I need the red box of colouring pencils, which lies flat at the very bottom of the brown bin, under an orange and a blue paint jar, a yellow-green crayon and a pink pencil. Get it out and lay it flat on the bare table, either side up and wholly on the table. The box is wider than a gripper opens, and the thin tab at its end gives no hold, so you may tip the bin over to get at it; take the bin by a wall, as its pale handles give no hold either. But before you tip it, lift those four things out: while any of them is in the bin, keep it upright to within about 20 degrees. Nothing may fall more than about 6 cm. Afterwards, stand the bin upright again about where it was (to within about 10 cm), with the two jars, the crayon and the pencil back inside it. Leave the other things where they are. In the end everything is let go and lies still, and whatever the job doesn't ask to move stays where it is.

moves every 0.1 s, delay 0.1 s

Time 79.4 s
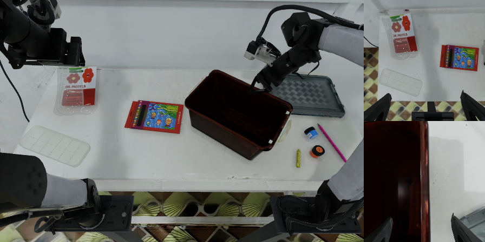C554 R564624376455588517561517578075 L431584353500588547600501498092

R557478447499529489484
R557495438494539488484
R557508433492548488480
R557513432493553489487
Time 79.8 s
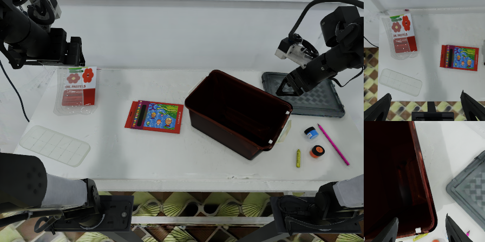C554 R582616355475591532586506551051 L431584353500588547600501498092

R557522430495557490483
R557530430496560490488
R547547444498557493494
R538558460501554494500
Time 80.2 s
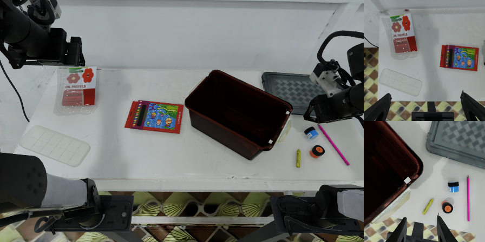C554 R596625336501592539600499500036 L431584353500588547600501498092

R521560479503542498500
R508555489504532501500
R503544492503522501500
R504537490499516500500
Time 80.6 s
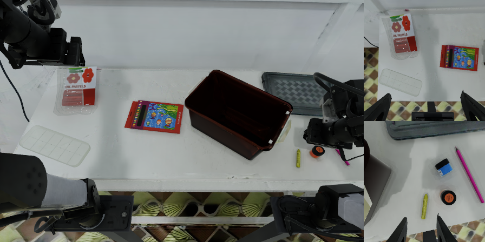C554 R597639334511590543597501475036 L431584353500588547600501498092

R505526490498511499500
R505520491498508499500
R505514492498506499500
R505512493498504498500
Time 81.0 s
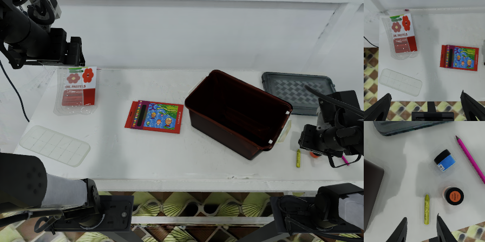C554 R597643333513590542595502468036 L431584353500588547600501498092

R505510493498503498500
R505510493498503498500
R505510493498503498500
R505510492497503498500
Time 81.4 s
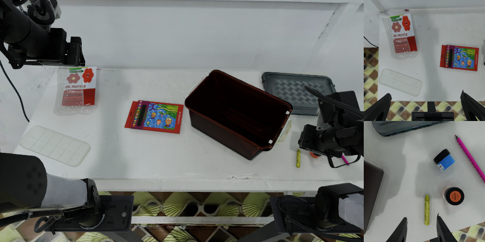C554 R597644333513590542594502467036 L431584353500588547600501498092

R504507494498502498500
R502503497
R502502498
R501501499
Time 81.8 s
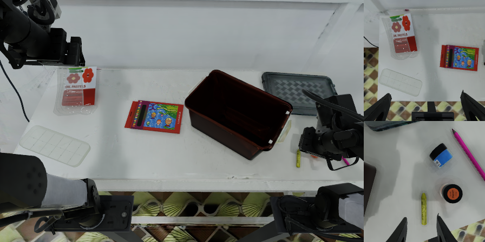C554 R598646331515590540594500465036 L431584353500588547600501498092

hold
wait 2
R499511496501499500500
R499521493502498501500
R499529493500498500500
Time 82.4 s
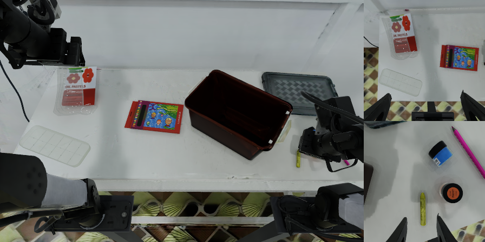C554 R598649330515590541594499466036 L431584353500588547600501498092

R498530496498498500500
R498526497
R499522497
R498514499
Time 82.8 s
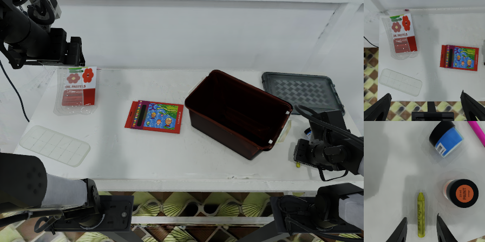C554 R598658329515590541594499466036 L431584353500588547600501498092

R498510500
R498506500
R498503500
R498501501
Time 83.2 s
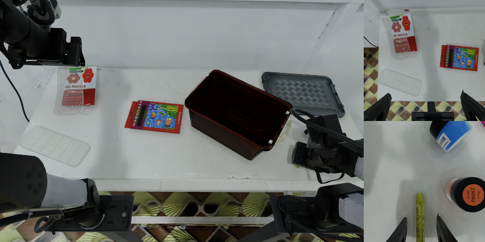C554 R598660329515590540594499466036 L431584353500588547600501498092

R498501501
R498501501
R498500501
R499500501
R499502501
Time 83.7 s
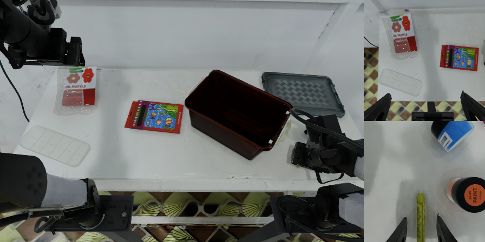C554 R598661329515590540594499467036 L431584353500588547600501498092

R499503501
R499503500
R500502499
hold
